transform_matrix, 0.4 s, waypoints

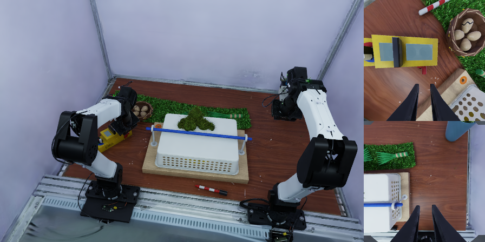R 292 -294 225, 43 0 -90, 0 -100 0, 26. L 256 317 90, 37 13 -92, 75 -63 21, 24. Camera -440 -13 882, 70 9 -71, 15 -99 1
right matrix: 0.901 0.001 0.433 0.292 0.000 -1.000 0.003 -0.294 0.433 -0.002 -0.901 0.225; gripper: 0.026
left matrix: 0.549 0.751 0.367 0.256 0.768 -0.626 0.132 0.317 0.329 0.210 -0.921 0.090; gripper: 0.024

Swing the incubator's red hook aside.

right matrix: 0.901 0.000 0.434 0.292 -0.001 -1.000 0.002 -0.294 0.434 -0.003 -0.901 0.225
left matrix: 0.557 0.746 0.364 0.256 0.762 -0.634 0.132 0.318 0.329 0.203 -0.922 0.083
